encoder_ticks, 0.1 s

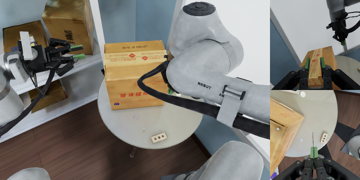R joints 37 -44 -29 -154 -23 114 87, 338 -207 279, 2 -2 -100, -88 -48 -1, 4. L joints -75 -76 80 -144 -23 137 119, 470 107 407, 14 -99 -1, -94 -13 -32, 30. Camera 8 2 838, 54 -11 -84, -18 -98 1
2465,1550,1714,291,1787,3339,3038,4,1198,1189,2961,408,1789,3608,3405,30

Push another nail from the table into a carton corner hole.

2521,1567,1702,372,1807,3277,2895,0,1138,1151,2957,406,1833,3671,3523,30
